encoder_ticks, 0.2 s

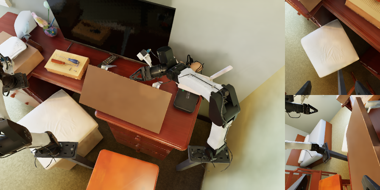R joints 36 108 85 -12 -56 27, 315 0 241, -12 94 -32, 56 -20 -80, 80. L joints 30 75 79 -71 1 10, 251 544 238, 35 20 -92, 35 -93 -7, 66. Camera -163 -42 962, 47 0 -88, 3 -100 1
2453,3282,3019,1906,1408,2351,80,2390,2897,2946,1246,2054,2160,66

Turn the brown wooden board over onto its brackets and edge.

2449,3277,3015,1908,1406,2351,80,2390,2897,2946,1246,2054,2160,66
